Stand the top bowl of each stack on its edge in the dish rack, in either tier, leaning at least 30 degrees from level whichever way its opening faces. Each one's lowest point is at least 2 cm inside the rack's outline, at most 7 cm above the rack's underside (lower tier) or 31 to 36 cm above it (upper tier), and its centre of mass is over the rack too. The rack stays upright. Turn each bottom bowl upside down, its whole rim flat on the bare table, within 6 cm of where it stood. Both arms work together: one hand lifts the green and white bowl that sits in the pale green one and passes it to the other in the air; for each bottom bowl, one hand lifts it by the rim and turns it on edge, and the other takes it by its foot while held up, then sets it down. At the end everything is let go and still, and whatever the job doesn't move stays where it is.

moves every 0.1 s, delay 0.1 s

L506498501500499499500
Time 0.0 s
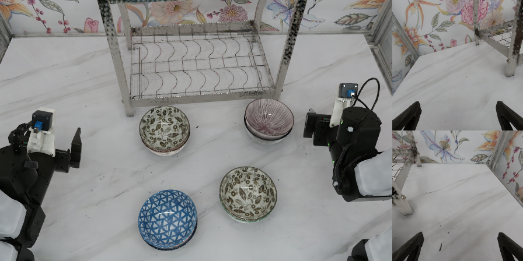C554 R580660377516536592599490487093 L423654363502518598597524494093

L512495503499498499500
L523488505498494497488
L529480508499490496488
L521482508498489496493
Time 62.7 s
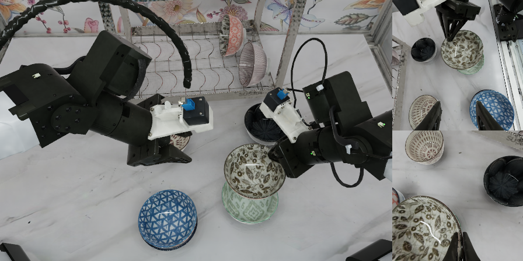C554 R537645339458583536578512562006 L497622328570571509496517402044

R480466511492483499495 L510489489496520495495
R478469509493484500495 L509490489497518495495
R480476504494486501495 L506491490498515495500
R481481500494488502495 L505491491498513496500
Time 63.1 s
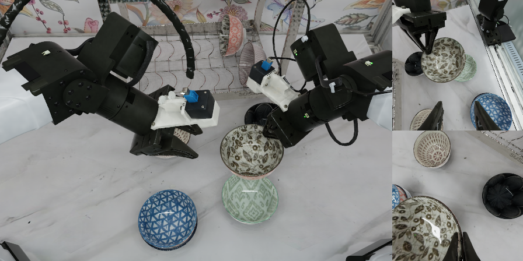C554 R533636346460588525570512570006 L501619327573568495480515403040

R481484496494489502495 L503493492498511496500
R479484497495490503495 L503495494498510497500
R480485497496492504495 L502496494498508497500
R482486498496493504495 L502496495498507497500
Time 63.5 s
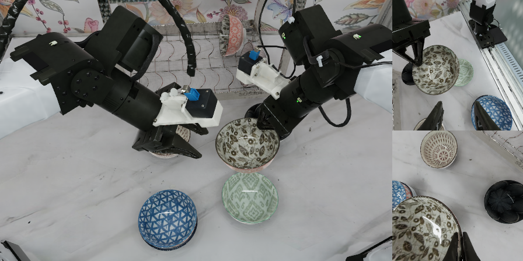C554 R530633347461590519565512575006 L503617326574566488472515405040

R485489497496494504495 L500496495498506497500
R485489497497494505495 L500496496498505498500
R484489497497494505495 L500496496498505498500
R482488497497494505495 L500497496498505498500
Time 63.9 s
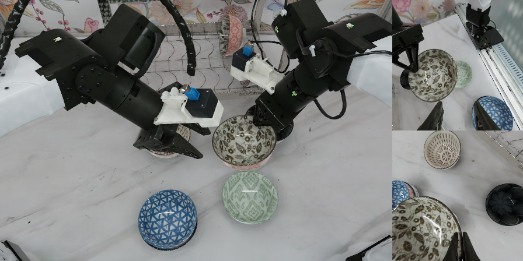C554 R528632348462591516563513576006 L503617326574565485468515406040

R482488498497495505495 L500497496498505498500
R485490497497496505495 L500498496498504498500
R488492496497496505495 L500498497498502499500
R490493496497497505495 L500499498
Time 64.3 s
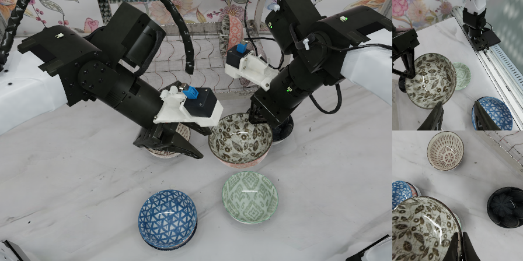C554 R526631348462592514562513577006 L504616325575564482465514408040

R489492496498497506495
R489492497498497506495
R490493497499497505495
R493495498499498504495
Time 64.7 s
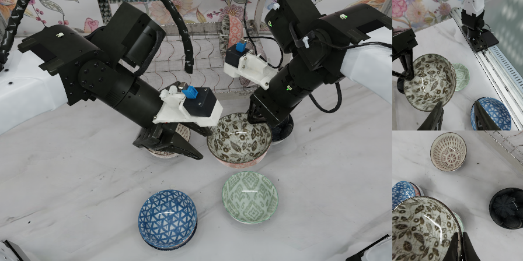C554 R525630348460591513561516578006 L504616325575564480464513408040

R496498498
hold
hold
hold
